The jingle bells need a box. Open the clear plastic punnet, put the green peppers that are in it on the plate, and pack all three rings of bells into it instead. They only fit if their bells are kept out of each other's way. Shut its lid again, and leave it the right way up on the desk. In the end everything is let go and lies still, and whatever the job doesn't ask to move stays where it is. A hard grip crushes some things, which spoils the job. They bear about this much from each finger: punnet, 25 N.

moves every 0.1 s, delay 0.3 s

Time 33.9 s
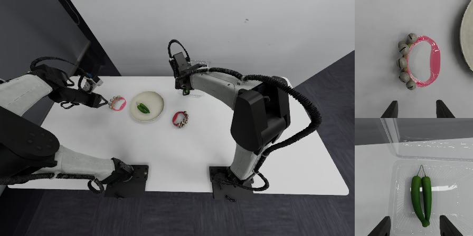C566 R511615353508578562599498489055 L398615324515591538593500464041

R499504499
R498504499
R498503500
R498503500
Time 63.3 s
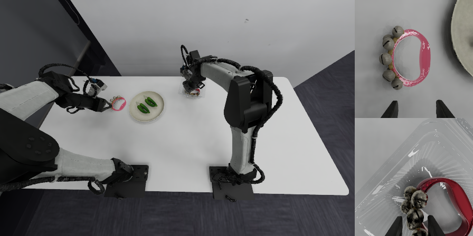C566 R517630354484595526584500554029 L403619320519591538593496463041

R554473486510522495500 L502492507506500500500
R574493488508528494500 L503492506505500500500
R586500497509531494500 L503493505505500500500
R587498502512531494512 L503493504504500501500
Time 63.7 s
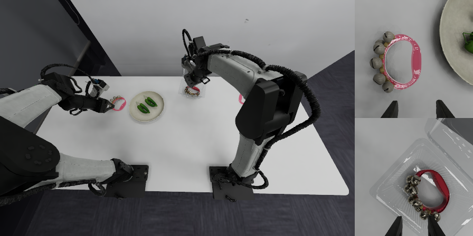C566 R520613349486593535586494551029 L406618320519589541592498462041

R584493502513530494512 L502494504503501501500
R581490502514529493506 L501496503
R582490503514529492500
R583492501513529492500
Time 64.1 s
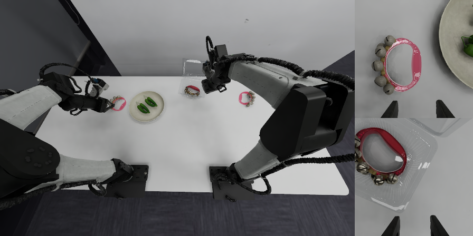C566 R549616340505593536596486523040 L407617321519588545592500461041

R583494499513529492500
R574494499512526492500
R565493499511523492500
R548491502510518494500
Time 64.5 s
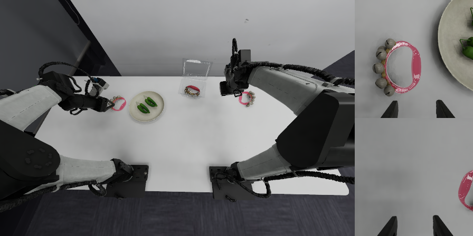C566 R572617337519591537598480498040 L407616321519587545592500461041

R536491503509514495500
R522491504508509496500
R513492505507506496500
R509492506506505497500
